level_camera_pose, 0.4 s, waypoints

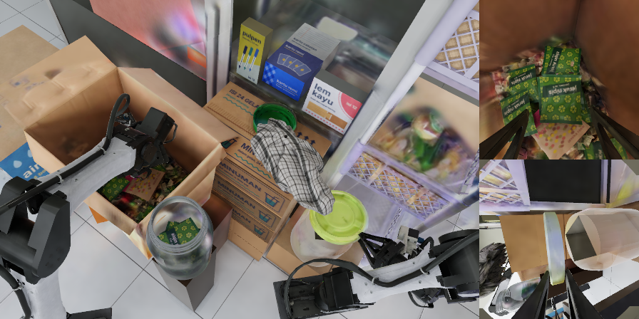R 395 833 266, -56 34 75, 22 94 -26, 23. L -209 794 455, -27 87 41, 88 6 46, 87. Camera 1297, 7 86 51, 100 -8 0
R599708316444534575522594474023 L448699364473587541588506546087

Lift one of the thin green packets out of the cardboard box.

R592681314479564574509577436018 L447703365472587540588506547084
